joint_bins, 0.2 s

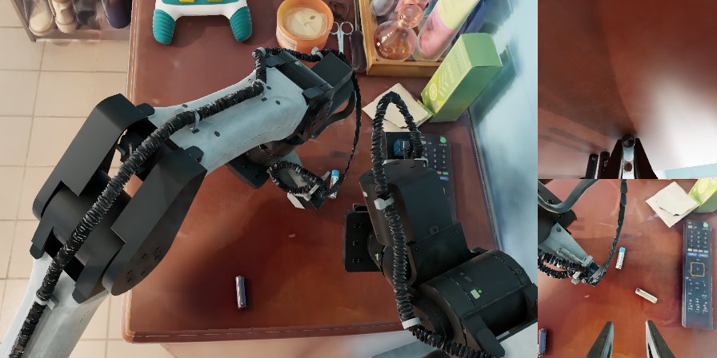R joints 23 45 34 -47 14 19, 212 -182 133, 58 -1 -81, 0 -100 1, 29. L joints -45 134 103 -62 -18 83, 343 -35 15, 18 25 -95, -79 61 1, 9. Camera 10 -6 732, 39 -8 -92, -4 -100 7

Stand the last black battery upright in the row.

128 128 128 128 128 128 80 132 124 133 120 138 132 0
